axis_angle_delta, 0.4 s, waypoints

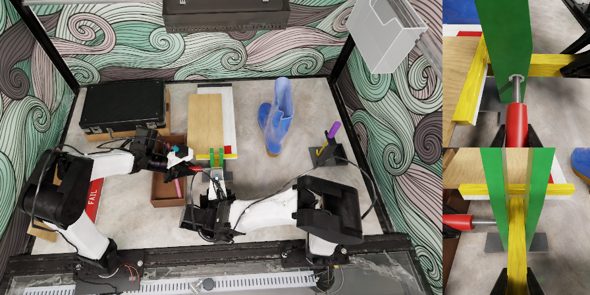R 204 -24 85, 87 -2 -50, -2 -100 0, 16. L 269 54 79, -2 -89 -46, -100 2 1, 18. Camera -124 -23 853, 52 -2 -85, -5 -100 -1

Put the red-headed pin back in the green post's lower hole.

right position: 0.1 -0.2 -0.5; rotation: -0.35 -0.94 -0.01 2.2; gripper: 0.0
left position: 0.0 -1.5 -0.2; rotation: -0.82 0.31 -0.49 1.0; gripper: 0.0
